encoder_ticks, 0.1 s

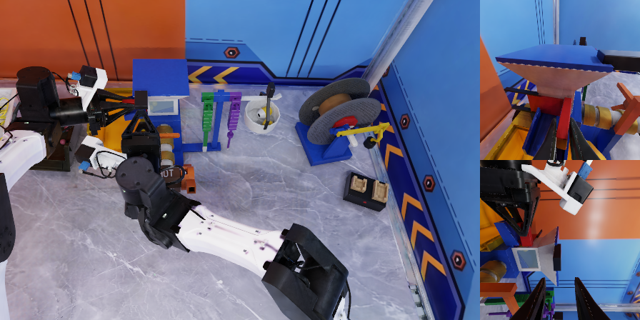R joints 54 119 86 33 52 -88, 439 76 256, 100 4 -1, 1 -2 100, 35. L joints -3 131 96 20 71 13, 540 118 181, 26 -96 -10, -97 -26 3, 16. Camera 6 2 847, 50 -16 -85, -9 -99 14
2661,3404,3028,2421,2635,1044,35,2014,3538,3135,2273,2861,2201,16

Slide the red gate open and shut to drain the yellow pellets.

2661,3404,3028,2421,2635,1044,35,2017,3583,3209,2264,2857,2197,12
